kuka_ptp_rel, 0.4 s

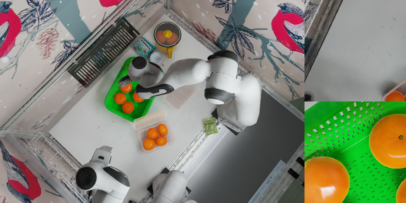R joints 32 25 -6 -120 13 154 76, 552 -38 135, 12 12 -99, -26 -95 -15, 77. L joints 12 -46 4 -143 2 97 34, 299 396 452, 0 0 -100, 42 -91 1, 0. Camera 211 190 1523, 12 -14 -98, -74 -67 1

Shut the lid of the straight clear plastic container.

R: PTP_REL {A1 -5.81, A2 -9.01, A3 -0.74, A4 -5.90, A5 -4.46, A6 -13.43, A7 -11.46}
R: GRIP(78.0)
